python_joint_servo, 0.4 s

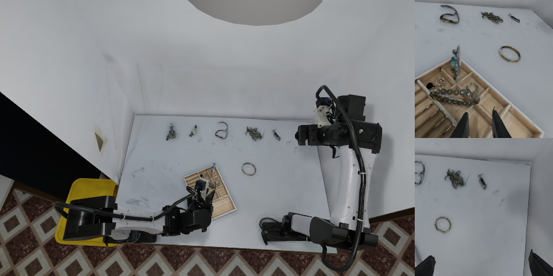R joints -13 77 98 -84 -7 -12, 274 -349 307, 48 3 -88, 3 -100 -2, 92. L joints -86 82 28 14 -44 -46, 141 -3 91, 74 -49 -46, -43 -87 24, 21. Camera -92 3 980, 47 0 -88, -1 -100 -1
right.servo_j([-0.219, 1.341, 1.708, -1.467, -0.121, -0.207])
right.gripper.move(0.092)
left.servo_j([-1.503, 1.436, 0.483, 0.240, -0.776, -0.810])
left.gripper.move(0.021)

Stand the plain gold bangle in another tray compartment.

left.servo_j([-1.503, 1.436, 0.480, 0.254, -0.778, -0.802])
